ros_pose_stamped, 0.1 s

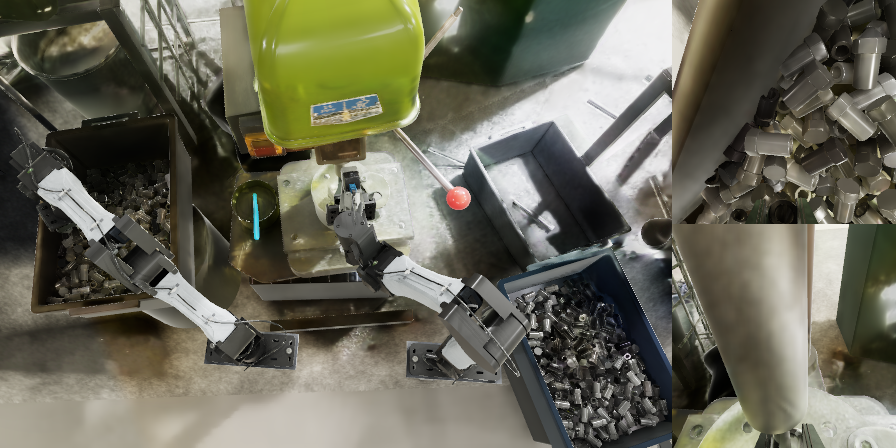R 347 35 192, 95 22 -21, 21 -98 -5, 16. L 231 644 129, -18 33 -93, 64 -67 -37, 18. Camera -102 -1 1170, 34 5 -94, 7 -100 -3
right_pose: {position: {x: 0.3475, y: 0.0353, z: 0.1920}, orientation: {x: -0.775, y: -0.067, z: -0.623, w: 0.087}}
right_gripper: {position: 0.0163}
left_pose: {position: {x: 0.2313, y: 0.6444, z: 0.1292}, orientation: {x: -0.913, y: -0.358, z: 0.025, w: 0.192}}
left_gripper: {position: 0.0177}

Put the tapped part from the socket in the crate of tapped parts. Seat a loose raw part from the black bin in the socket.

right_pose: {position: {x: 0.3466, y: 0.0349, z: 0.1958}, orientation: {x: -0.773, y: -0.066, z: -0.625, w: 0.089}}
right_gripper: {position: 0.0000}
left_pose: {position: {x: 0.2378, y: 0.6355, z: 0.1498}, orientation: {x: -0.905, y: -0.391, z: -0.032, w: 0.164}}
left_gripper: {position: 0.0000}
